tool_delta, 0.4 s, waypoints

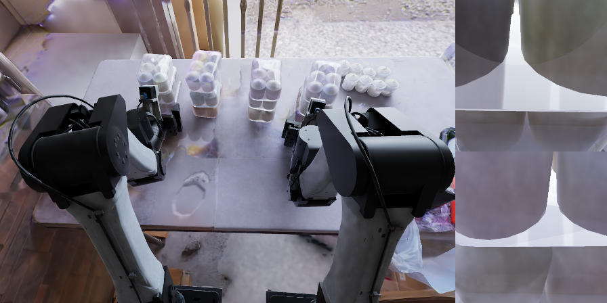R 203 533 388, 27 23 94, 96 -1 -27, 75. L -206 533 443, 5 26 97, 100 0 -5, 75. Camera 560, -3 88 48, 100 4 0

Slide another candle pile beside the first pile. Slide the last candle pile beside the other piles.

R501481494509500499493 L500517512485498503493
